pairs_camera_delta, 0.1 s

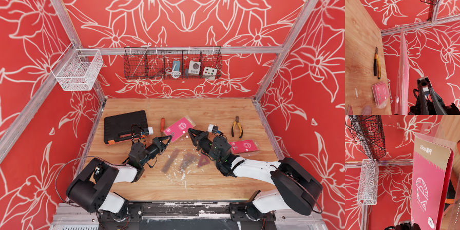R 91 82 808, -63 -55 55, 4 69 73, 11. L -15 117 817, 76 -50 42, 14 -50 -85, 9. Camera 875, -1 -64 -77

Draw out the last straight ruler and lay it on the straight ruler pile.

R: position x=+0 y=+17 z=+21 rotation rx=-0.4 ry=+0.4 rz=-1.0 grip=-1 | L: position x=+0 y=+0 z=+0 grip=-3
